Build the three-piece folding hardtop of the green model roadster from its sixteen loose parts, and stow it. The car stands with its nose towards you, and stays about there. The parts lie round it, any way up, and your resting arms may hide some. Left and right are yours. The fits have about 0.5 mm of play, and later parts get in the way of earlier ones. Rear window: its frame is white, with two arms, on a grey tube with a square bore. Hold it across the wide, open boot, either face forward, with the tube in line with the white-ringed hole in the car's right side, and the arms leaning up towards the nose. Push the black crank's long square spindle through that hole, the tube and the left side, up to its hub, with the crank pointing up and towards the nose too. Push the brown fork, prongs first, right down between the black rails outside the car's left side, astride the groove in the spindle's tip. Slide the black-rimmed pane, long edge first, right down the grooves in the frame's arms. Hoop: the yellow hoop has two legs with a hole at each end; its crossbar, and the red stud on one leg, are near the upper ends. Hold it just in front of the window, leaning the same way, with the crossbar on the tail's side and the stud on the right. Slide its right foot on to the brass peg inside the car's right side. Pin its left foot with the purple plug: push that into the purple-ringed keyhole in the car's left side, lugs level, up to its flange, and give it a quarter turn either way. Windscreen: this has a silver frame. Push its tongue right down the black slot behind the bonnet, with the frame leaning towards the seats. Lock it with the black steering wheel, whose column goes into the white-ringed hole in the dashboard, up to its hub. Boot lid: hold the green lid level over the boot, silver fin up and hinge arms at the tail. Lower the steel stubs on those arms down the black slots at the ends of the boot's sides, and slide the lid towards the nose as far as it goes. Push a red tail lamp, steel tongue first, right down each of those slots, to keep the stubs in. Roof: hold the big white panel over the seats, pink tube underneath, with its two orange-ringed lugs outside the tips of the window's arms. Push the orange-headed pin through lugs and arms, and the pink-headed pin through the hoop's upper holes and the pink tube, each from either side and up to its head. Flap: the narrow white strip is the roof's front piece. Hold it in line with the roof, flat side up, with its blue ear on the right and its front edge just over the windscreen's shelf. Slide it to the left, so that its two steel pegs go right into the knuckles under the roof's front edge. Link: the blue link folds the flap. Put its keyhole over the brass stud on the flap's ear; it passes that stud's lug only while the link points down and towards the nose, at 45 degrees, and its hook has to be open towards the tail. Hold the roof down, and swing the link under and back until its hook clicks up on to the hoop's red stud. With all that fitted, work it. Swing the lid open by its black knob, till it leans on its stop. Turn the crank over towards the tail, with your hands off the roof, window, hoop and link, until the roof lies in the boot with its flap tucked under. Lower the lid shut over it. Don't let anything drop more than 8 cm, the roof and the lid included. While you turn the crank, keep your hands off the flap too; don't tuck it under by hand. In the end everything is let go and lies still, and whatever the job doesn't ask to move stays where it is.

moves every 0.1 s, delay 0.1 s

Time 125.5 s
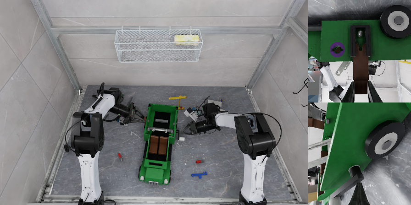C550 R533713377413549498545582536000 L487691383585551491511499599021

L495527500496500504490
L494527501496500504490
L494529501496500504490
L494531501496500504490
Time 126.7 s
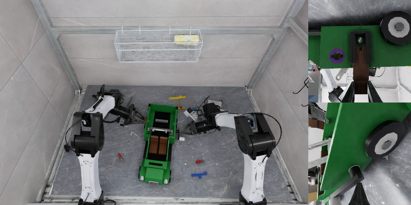C550 R533713377413549498545582536000 L487693383586551491511499599021

L492534499495501508490
L493531499496501507490
L493528500496500506490
L495524500497500504490
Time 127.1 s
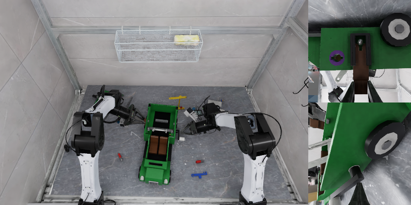C550 R533713377413549498545582536000 L487694383586551491511499599021

L494523500497500504490
L495519501497500503490
L496516501498500502490
L497513502498500501490
L498511502498500500490
L498511502
L498511502
L498511502
L498511502
L498511502
L498510502
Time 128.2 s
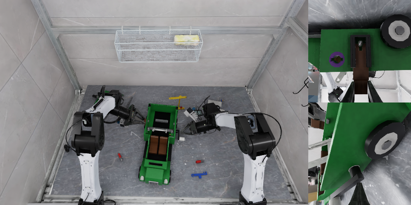C550 R533713377413549498545582536000 L487696383586551491511500599021

L498506501
hold
hold
R506500500500500500540 L499501500500500501514
R513500499500501500540 L499501500500500501512
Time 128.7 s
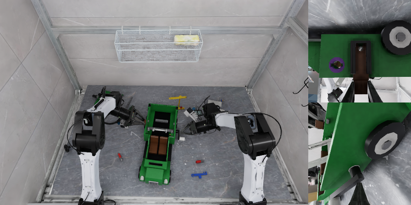C550 R534713377413549499546582535015 L487697383586550490511501599021

R517495499500500501540 L499501500500500501511
R518490498501499501540
R520489508501502494540 L499499501
R521489521503506487524 L499498501500500500500
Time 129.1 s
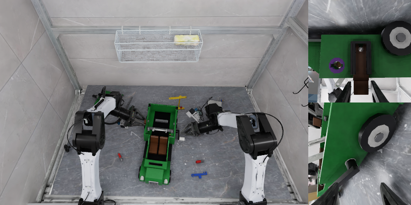C550 R538713376414550498547582534082 L487697383586550490511501599032

R519490529504509481508 L492494502
R519492531504510477500 L485490502
R521494532503512475500 L479486503
R524496533502513473500 L475485501
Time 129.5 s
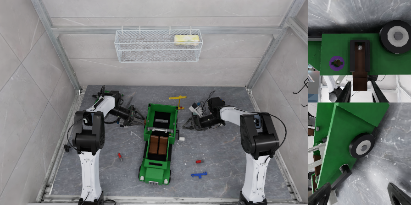C550 R542711385422563506560572534090 L486696384586550490511501599032

R526497533501514473500 L476486499
R525498532501514473500 L477487497
R524501530500514473500 L482490494504506503500
R525507528499515472500 L485493490509511505500
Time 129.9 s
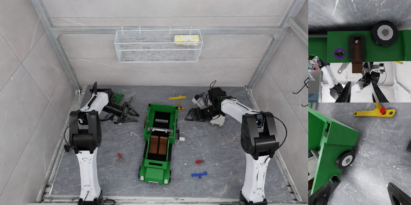C550 R549707396440578517579554528090 L478691386586550492510499599032

R526513527497515472500 L487495488514516507500
R527516527496516471500 L487496487516518508500
R528516527497516471500 L485497488517519509500
R529513526498516471500 L484498488518519509500
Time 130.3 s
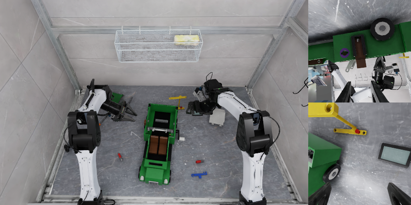C550 R555705407467591525594530517090 L475689384581557487526484595032

R528511522498515474500 L484498488518519509500
R526511519498514477500 L483497489519519509500
R523511513497511480500 L484494489520519509500
R520512509497509483500 L484490491522519510500
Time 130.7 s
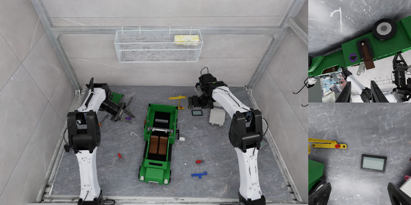C550 R560705415488595529599510507090 L471692381575564483544472585032

R515512504497507488500 L484487491523519510500
R511511500497505491500 L484483490524520509500
R507510499498504494500 L485483490524520509500
R505509501499503495500 L485486489523520509500
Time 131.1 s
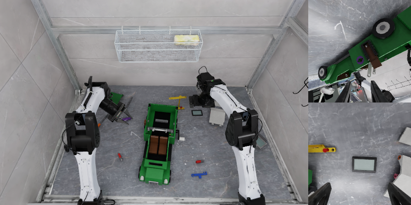C550 R563706415496596527600503503090 L467690380567573484560460569032

R504509502499503496500 L485489489523520510500
R503509502499502497500 L485489491524520510500
R503509502499502497500 L484489493525520510500
R503509502500502497500 L483488495525520509500
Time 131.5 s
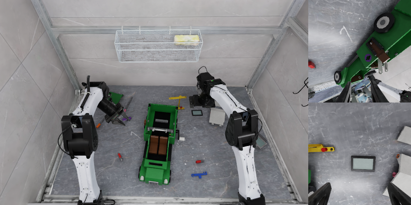C550 R563706415497596527600502503090 L463689377559580486574454549032

R503509502500502497500 L483488496525520509500
R503509503500502497500 L483489497525519510500
R503509503500502497500 L482489497525519510500
R503509503500502497500 L482488498526519510500
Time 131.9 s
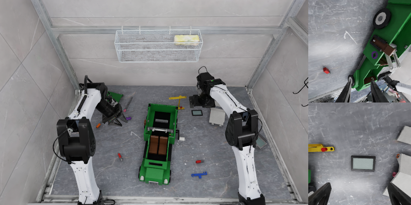C550 R563706415497596527600502503090 L460688375553585491583452528032

R503509503500502497500 L482488499526519510500
R503510503500502497500 L482488499526519510500
R502509502500502497500 L482488500526520510500
R501508502 L483488500527520510500
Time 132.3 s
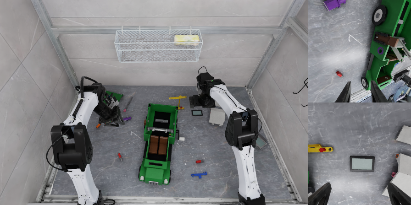C550 R564707415499596527600501502090 L456687373545589499589455501032

R500505502 L483488501527520510500
R501505502 L483488501527519510500
R501505502 L483487503527519509500
R501505502 L483487503527519510500
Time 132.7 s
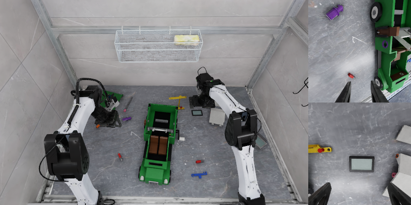C550 R563707415499596527600500502090 L453686371541591509589462476032

R501505502 L483487503527519510500
R501505502 L484487503527520510500
R501505502 L485486504526519510500
R501505501 L486487505525517509500
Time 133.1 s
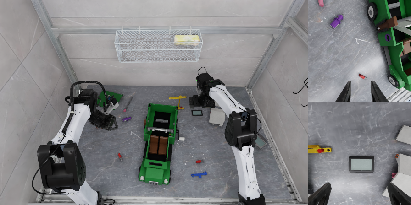C550 R564707415499596527600500502090 L449685370538590520585475454032

R500504501 L488487505522514508500
R500504501 L489488505521513508500
R500504501 L490487505521513507500
R500504501 L491487504519511506500
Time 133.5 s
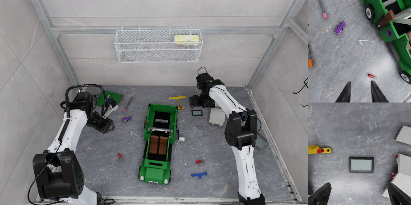C550 R564707416500596527600500502090 L446684369536589528579487440032

R500504501 L492487505517510505500
R500503501 L495487506514507504500
R500503501 L498488506511505502500
R500502501 L499489505509503501500
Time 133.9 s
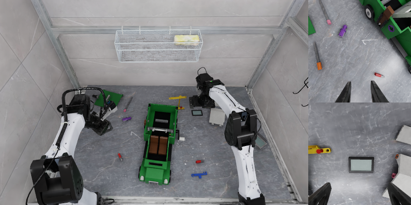C550 R564707415500596527600500501090 L444683370535588532574494433032

L499489504508502501500
L499489504508501500500
L500489504508500500500
L500489504508500500500
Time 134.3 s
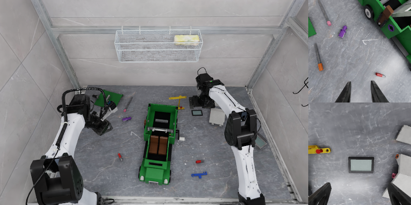C550 R564708415500596527600500501090 L444683370535588533574495433032

L500489504507500500500
L500489504507500500500
L500489504507500500500
L500489504507500500500
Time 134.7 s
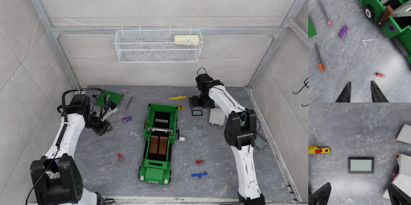C550 R564708415500596527600499501090 L444683370535588533574496433032

L500489504507500500500
L500489504507500500500
L500490504506500500500
L500494503504500500500
L500498502
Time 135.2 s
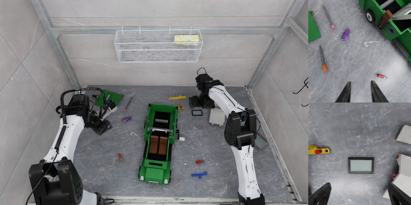C550 R564708416500596527600499501090 L444680370535586538574500432032

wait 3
R502509501499500500500
R505518503498501500500
R506526503497501500500
R506528503496501500500
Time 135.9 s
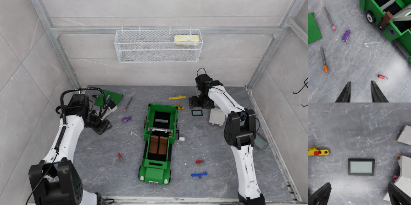C550 R564712416501597526600499501090 L444680371535586538574500432032

R505521502
R504515502
R503511502
R503510502
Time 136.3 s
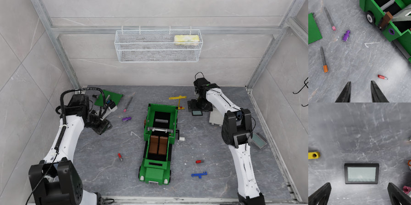C550 R563717417501597524600499501090 L444680371535586538574500432032

R504511499
R504514497
R504516496
R505519495497500500500
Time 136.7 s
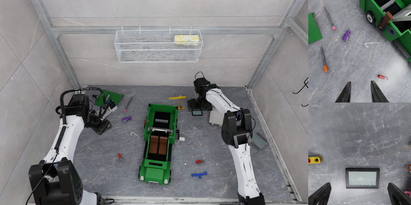C550 R563718418500596526600499501090 L444680371535586538574500432032

R505520495497500500500
R505517495497500500500
R504512496
R504509495
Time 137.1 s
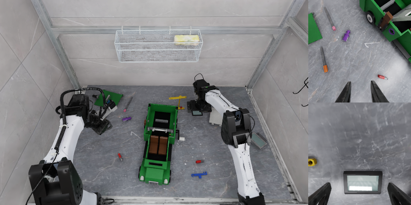C550 R563721418501597526600499501090 L444680371535586538574500432032

R505508495
R505508495
R505508494497500500500
R505508494497500500500
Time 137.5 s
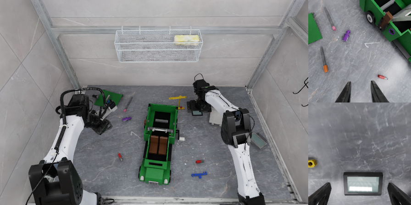C550 R563721419500596526600499501090 L444680371535586538574500432032

R505508494497500500500
R505508494497500500500
R505508494497500500500
R504507495
R504504497
R503502498
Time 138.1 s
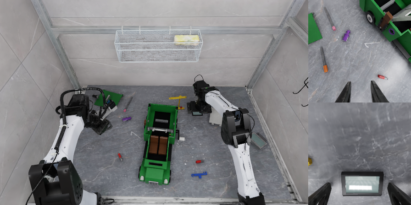C550 R564723418501597525600499501090 L444680371535586538574500432032

R502502498
R501501498
hold
R501501498
R501501499
R501501499
R501501499
R501501498
R501501499
R501501499
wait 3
R502501499
R502501499
R502501499
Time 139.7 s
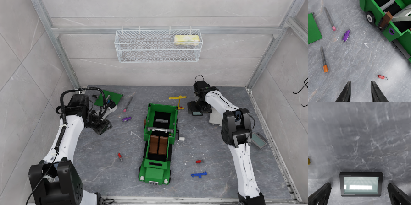C550 R564723417500597524600500501090 L444680371535586538574500432032

R502500499
R502501499
R502501499
R502501499
R502501499
R502501499
R502501499
R502501499500500500460
R502501499500500500460
R501501498499500500460
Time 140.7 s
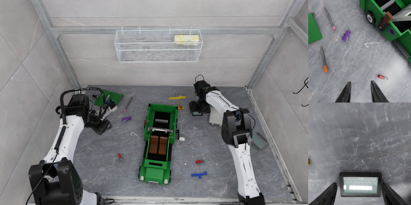C550 R564723418500597525600500501063 L444680371535586538574500432032

R500501497499500500460
R500501497499501500460
R500501497499500500460
R500501497
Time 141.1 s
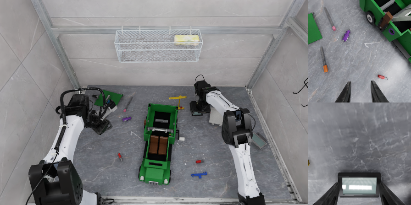C550 R564723418500597525600500501063 L444680371535586538574500432032

R500501497
R500501497
R500501497
R500501497
R500501497
R500501497
R500501497
R500489497 L506490498501506505489
R500478497 L512480497502512510489
R499467498 L516473496503516515494
R498456500 L517471497504519518500
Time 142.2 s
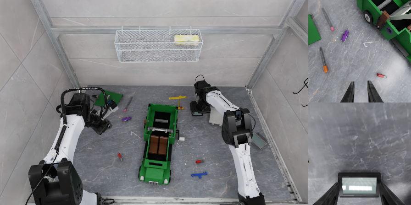C550 R565722417500597523600499501063 L446678370534587537570503429022

R486454497501501507490 L513479494503517519500
R475457489498502513490 L509485493501516519500
R472463485497503514490 L506490494501512516500
R466455484498504518490 L506490496501513516500
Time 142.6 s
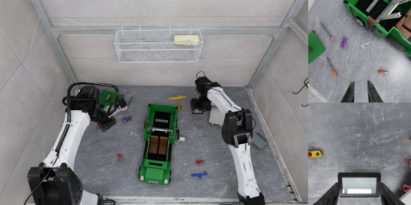C550 R563716415496598519600504500063 L453670370528589535555515418022

R462448484498506520490 L507491496501514517500
R464447488501505518490 L506492498501512515500
R461443486500505520490 L507493499501512516500
R457441484499505521490 L507496499501513517500
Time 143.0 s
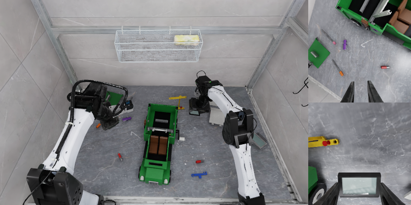C550 R555710410481597513598520493063 L456666368521591535540525412022

R462447486499504519490 L506497500500511515500
R460446484498504520490 L506496500501512516500
R458443482496504521490 L506496500501513518500
R463446484498504518490 L506497500501511516500
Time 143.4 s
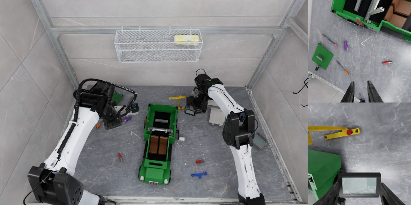C550 R547704405466594507593534486063 L460664367514593535524531408022

R461442483497504519490 L507497500501512516500
R459443479495504520490 L506497500502513517500
R465448482495503518490 L506498501501511515500
R462445480494503519490 L507498501502512516500
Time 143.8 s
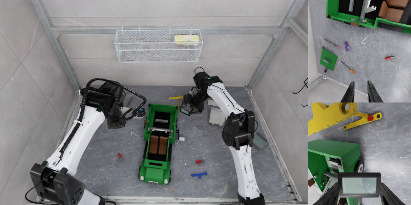C550 R538697401453588502586546479063 L464662366508593535508535407022

R460441478493503520490 L507498502502513518500
R465448480494503518490 L506498502502511516500
R466450479494502517490 L508498502502513517500
R467450479493502516490 L508498501503514518500
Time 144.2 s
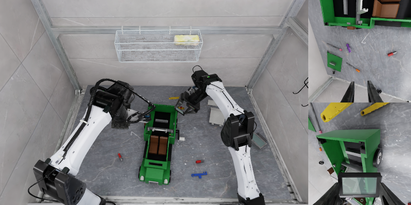C550 R530690397441581496578556471063 L468661365502593537493537407022

R470450480494502515490 L512499501503516521500
R472451482496501514490 L513499501504517522500
R466460476493500514490 L511500502504516521500
R459465472491499514490 L509500502504516521500
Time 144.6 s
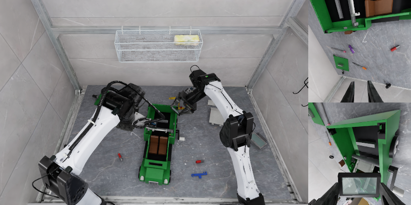C550 R525685394434575492572560465063 L473661364495592539473537411022

R460467472492498513490 L505500503503512518500
R456469470491497513490 L506501504503512517500
R456469471490498514490 L508501504504513518500
R462470475491498513490 L508500503504512516500
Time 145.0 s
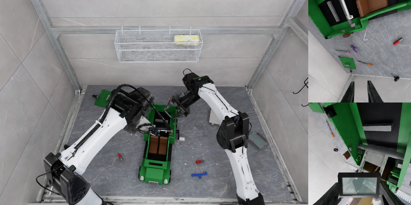C550 R515684387429568481568560458063 L477661363488590543456534417022

R460472473490498513490 L509502503504513517500
R457472473489498514490 L509504504504513518500
R461475475490498512490 L508506504503512517500
R459473473490498513490 L510509504503512517500
